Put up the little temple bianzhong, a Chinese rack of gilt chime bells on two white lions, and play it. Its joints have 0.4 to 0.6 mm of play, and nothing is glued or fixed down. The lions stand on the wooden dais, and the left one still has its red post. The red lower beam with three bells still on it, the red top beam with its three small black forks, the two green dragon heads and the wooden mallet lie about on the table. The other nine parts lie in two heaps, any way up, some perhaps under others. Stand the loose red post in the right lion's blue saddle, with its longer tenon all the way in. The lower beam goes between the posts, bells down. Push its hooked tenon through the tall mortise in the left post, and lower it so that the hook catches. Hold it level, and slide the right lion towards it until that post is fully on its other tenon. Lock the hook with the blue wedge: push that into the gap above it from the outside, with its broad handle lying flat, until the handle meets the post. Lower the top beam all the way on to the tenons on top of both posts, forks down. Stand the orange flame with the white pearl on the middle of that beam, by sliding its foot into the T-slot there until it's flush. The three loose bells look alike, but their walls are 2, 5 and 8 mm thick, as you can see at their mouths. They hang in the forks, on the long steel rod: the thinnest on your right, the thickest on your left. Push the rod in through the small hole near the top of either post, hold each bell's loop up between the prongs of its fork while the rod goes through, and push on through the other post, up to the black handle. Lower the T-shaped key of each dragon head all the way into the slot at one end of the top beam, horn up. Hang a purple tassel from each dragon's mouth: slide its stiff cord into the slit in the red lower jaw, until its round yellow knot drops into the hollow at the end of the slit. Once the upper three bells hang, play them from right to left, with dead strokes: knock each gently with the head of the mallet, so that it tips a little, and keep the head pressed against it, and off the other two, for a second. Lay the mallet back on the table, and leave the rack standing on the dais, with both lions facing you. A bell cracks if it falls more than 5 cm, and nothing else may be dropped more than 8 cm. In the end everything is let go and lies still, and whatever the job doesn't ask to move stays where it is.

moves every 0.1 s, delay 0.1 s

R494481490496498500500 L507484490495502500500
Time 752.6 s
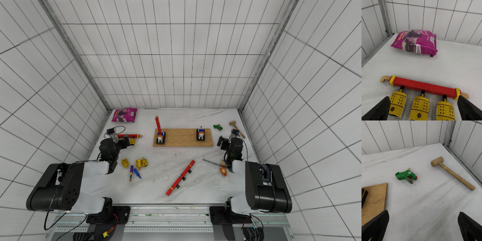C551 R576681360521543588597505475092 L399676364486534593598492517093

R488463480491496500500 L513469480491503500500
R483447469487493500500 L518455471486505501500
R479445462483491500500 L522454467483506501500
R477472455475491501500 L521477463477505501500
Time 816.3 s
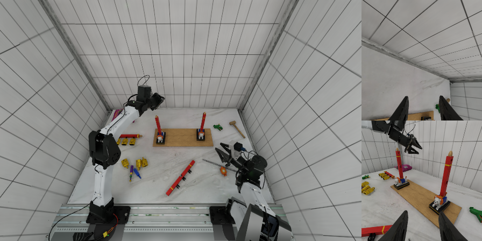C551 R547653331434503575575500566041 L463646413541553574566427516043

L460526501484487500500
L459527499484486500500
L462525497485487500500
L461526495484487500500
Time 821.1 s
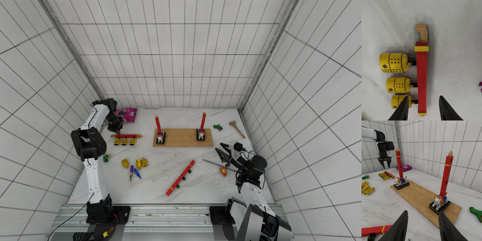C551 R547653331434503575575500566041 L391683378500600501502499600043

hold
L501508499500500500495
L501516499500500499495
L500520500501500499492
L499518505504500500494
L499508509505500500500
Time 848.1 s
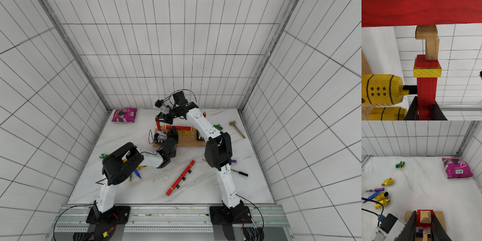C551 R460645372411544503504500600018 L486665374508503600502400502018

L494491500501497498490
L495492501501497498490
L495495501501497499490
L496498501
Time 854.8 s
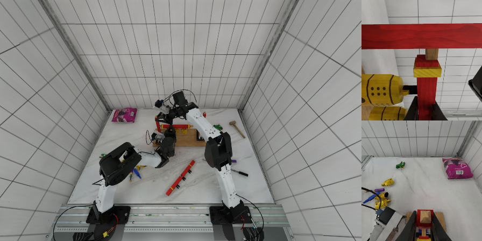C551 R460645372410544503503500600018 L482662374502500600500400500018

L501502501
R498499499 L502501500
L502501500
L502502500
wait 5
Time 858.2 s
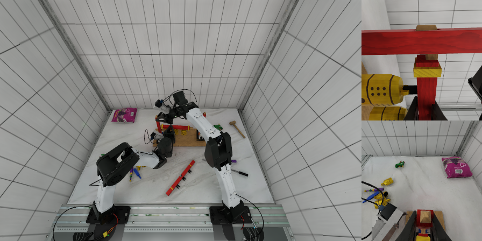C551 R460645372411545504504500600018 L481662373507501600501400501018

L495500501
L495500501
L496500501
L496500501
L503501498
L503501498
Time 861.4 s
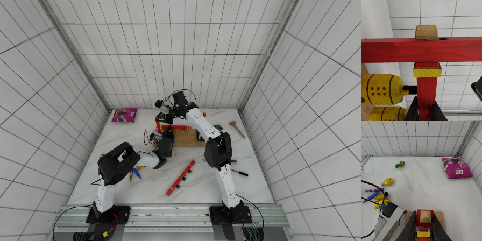C551 R460645372410544503504499600018 L479664374504501600501400501018

L504501499
L503501499
L502501500
L502501500
L502501500
L502501500
L502501500
L502501500
L502501500
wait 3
L500501501
L497500503500500499490
L498500502
hold
R500501500500500500527 L499500502
R500500500500500500527
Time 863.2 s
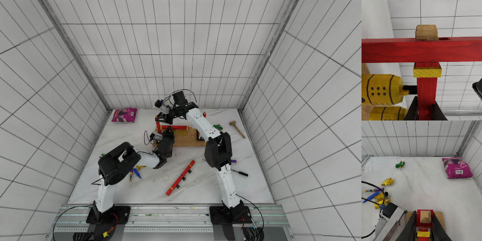C551 R460645372411545503504500600023 L479664374504501600501400501018

R500499501501500500520
R499494503503500501500
R498492504504500502500
R498492504504500502500
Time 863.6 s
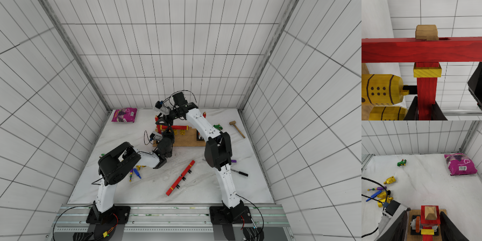C551 R461647371411546502504503600043 L479664374504501600500400501018

R498493504504500502500
R498493504504500502500
R499493503503500502500
R499495502
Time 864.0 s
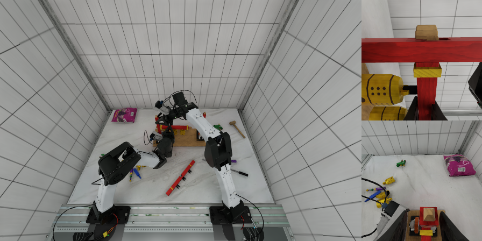C551 R460646372411545503504501600043 L479664374504501600500400501018

R499496501
R499496500
R500497500
hold
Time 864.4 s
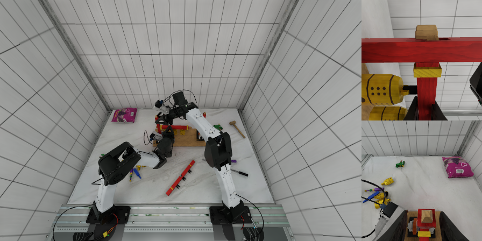C551 R460645372411545503504500600043 L479664374504501600500400501018

hold
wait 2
R514494500
R527488500500501499500
R538484496501505497500
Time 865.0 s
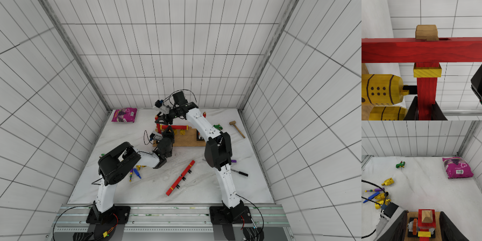C551 R463646373411545503504502600043 L479664374504501600500400501018

R546479492503510495500
R546477482505515493500
R541477478509519491500
R539485478510522492500
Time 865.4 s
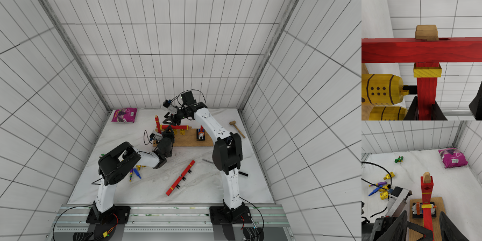C551 R477642366415551515517501598043 L479664374504501600500400501018

R539494481510525492500
R527498492508519494500
R528501495509520495500
R530503495510522496500
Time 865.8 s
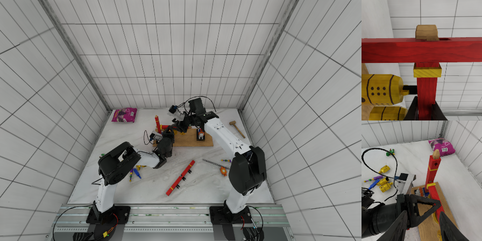C551 R485642361422554530533494594043 L479664374504501600500400501018

R528507491507519497500
R529503494509521498500
R530503499511523499500
R535514499511526499500
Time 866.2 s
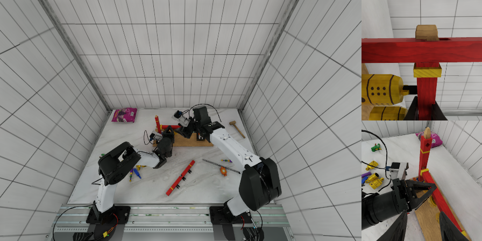C551 R495650355433557548552490585043 L479664374504501600500400501018

R536515502511528500500
R535512510513529502500
R534509514514529503500
R533506519515529505500
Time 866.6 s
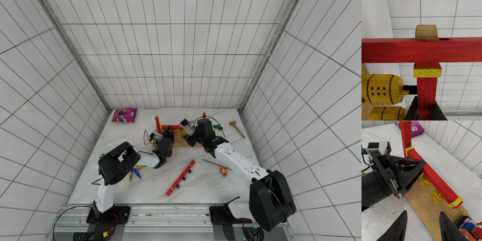C551 R505660355448555565571485569043 L479664374504501600500400501018

R532503521515529506500
R531500523516529507500
R530499525516529508500
R529501526516529509500
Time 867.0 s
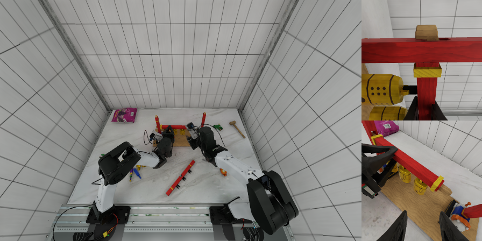C551 R512664359461547579584483551043 L479664374504501600500400501018

R529505526515529509500
R530505522515529510500
R531501519516529511500
R524493513514522509500
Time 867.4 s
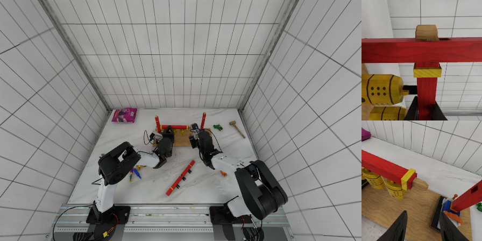C551 R520671366481537591596487525043 L479664374504501600500400501018

R524491509514520509500
R524490506513519509500
R524496504512518508500
R519498501508514506500
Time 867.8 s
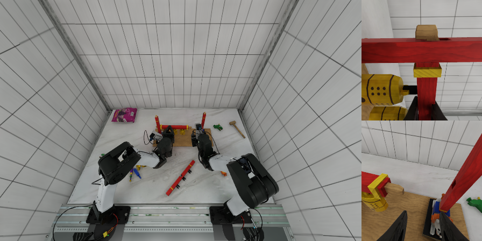C551 R524671368491529595599491512043 L479664375504501600500400501018

R518496499508513505500
R517494498508512505500
R517497497507512504500
R517501495506512504500
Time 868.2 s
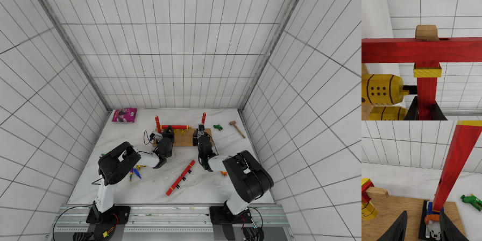C551 R528671369499523597600496502043 L479664375504501600500400501018

R517501495506511504500
R517501495506511504500
R514499495505509503500
R512497496504508502500
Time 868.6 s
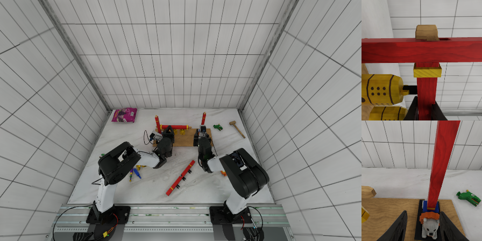C551 R530673369504520598600499496043 L479664375504501600500400501018

R510496496504506501500
R508498495503505500500
R507499495502504500500
R507500495501504500500
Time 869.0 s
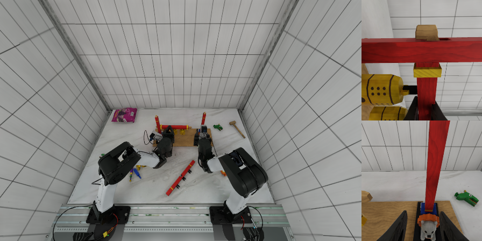C551 R531672368506518598600500494043 L479664375504501600500400501018

R506500496501503500500
R504499497
R502498498
hold
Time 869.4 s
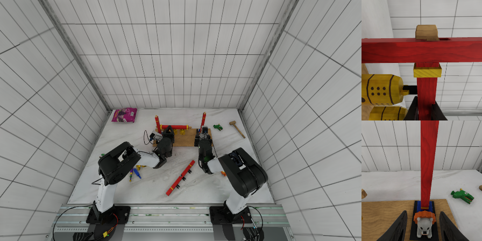C551 R532672368509517598600500491043 L479664375504501600500400501018

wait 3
R501501510
R503502518501500500500
R503503524
R503502522
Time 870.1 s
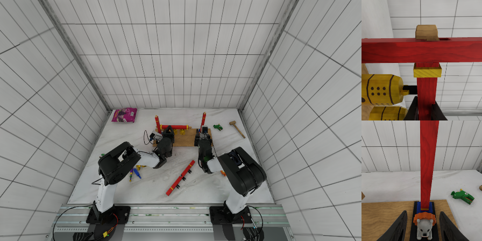C551 R533673371509517598600500490043 L479664375504501600500400501018

R501500519
R500499516
R500499517
R501500516
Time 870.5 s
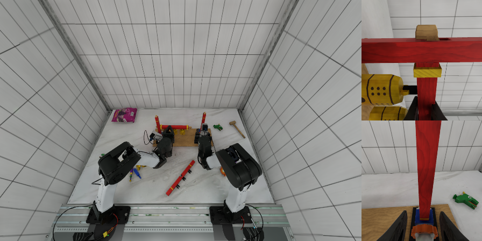C551 R533673375509517598600501490043 L479664375504501600500400501018

R501501515
R501502513
R501503512
R501502512
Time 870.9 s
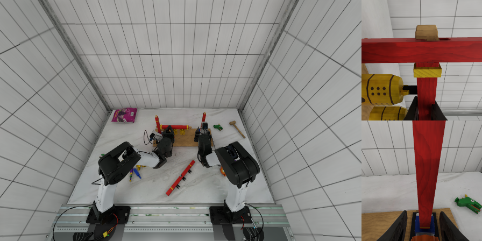C551 R533673377509516598600502491043 L479664375504501600500400501018

R501502511
R501502508
R501503506
R501503506
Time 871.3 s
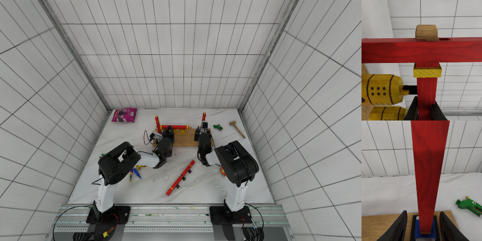C551 R533673378509516598600502491043 L479664375504501600500400501018

R501503506
R501503506
R501503504
R501503502
R500503501499500499463
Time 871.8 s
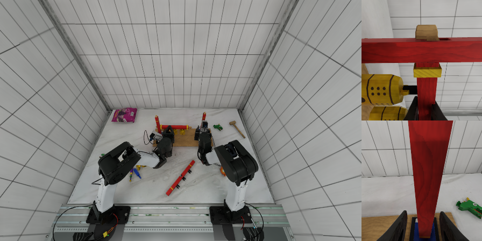C551 R533673380508516598600501491043 L479664375504501600500400501018

R500502501500500499463
R500501500500500499481
R500501500500500500492
R500501500500500500492
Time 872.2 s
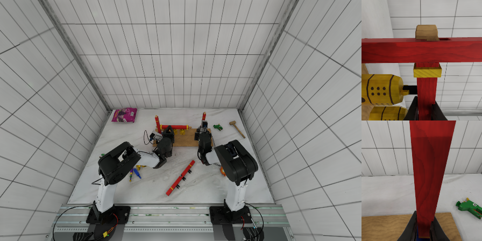C551 R533674380509516598600500491016 L479664375504501600500400501018

R499501500500500500492
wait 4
R493501496
R487500492500498500490
R484500489
R480500486500497500490
R476500483500496500490
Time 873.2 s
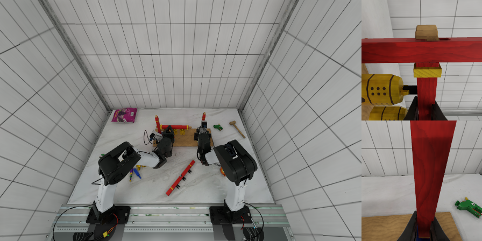C551 R532674379511515598599499489016 L479664375504501600500400501018

R474500482500494500490
R473500481499494501490
R475500482499493501490
R477500483499493501490
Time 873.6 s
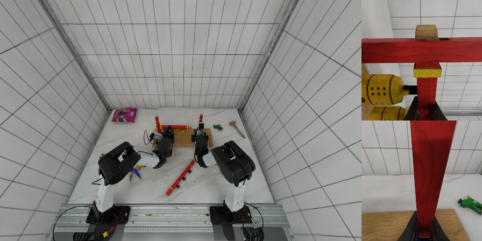C551 R528673376510514598599498490016 L479664375504501600500400501018

R479500485499494501490
R479500486498494501490
R479500486498494501490
R479500488498494501490
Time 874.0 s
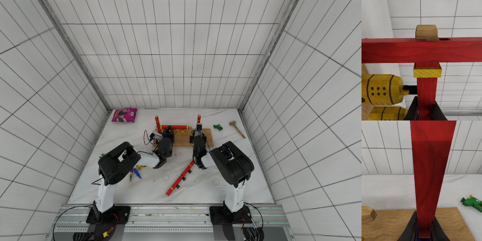C551 R525673375509514599600498491016 L479664375504501600500400501018

R478500489498494502490
R480500490498495502490
R482500491498494502490
R484501492498494502490
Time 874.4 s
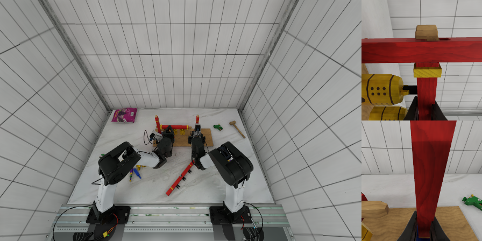C551 R523673374509514599600498491016 L479664375504501600500400501018

R485501493498494502490
R485501493498494502490
R485500493498494502490
R486501493498495502490
R489501494499496501490
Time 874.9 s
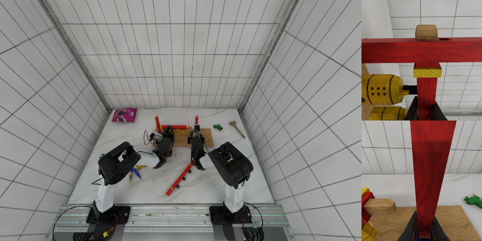C551 R520673373506515599600499494016 L479664375504501600500400501018

R495500497499497501490
hold
R502499500
R503499500
